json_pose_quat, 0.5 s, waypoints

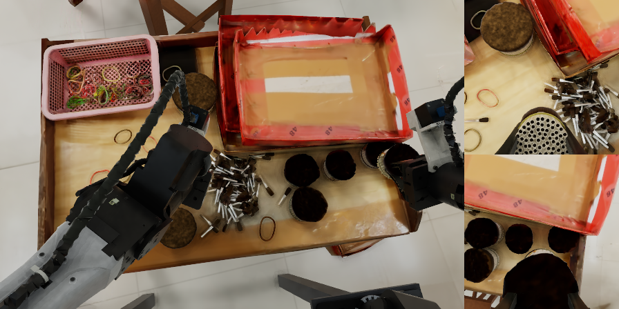R 244 -322 147, 48 8 -87, 17 -99 0, 39. L 300 26 99, 48 -26 -84, -47 -88 0, 39. Camera 151 4 655, 27 -9 -96, -13 -99 6
{"right": {"position": [0.244, -0.322, 0.147], "rotation": [0.021, -0.964, -0.081, -0.251], "gripper": 0.039}, "left": {"position": [0.300, 0.026, 0.099], "rotation": [0.069, 0.929, -0.234, 0.277], "gripper": 0.039}}

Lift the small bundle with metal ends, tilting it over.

{"right": {"position": [0.258, -0.320, 0.147], "rotation": [0.020, -0.964, -0.079, -0.252], "gripper": 0.000}, "left": {"position": [0.302, 0.011, 0.166], "rotation": [0.198, 0.943, -0.177, 0.200], "gripper": 0.000}}
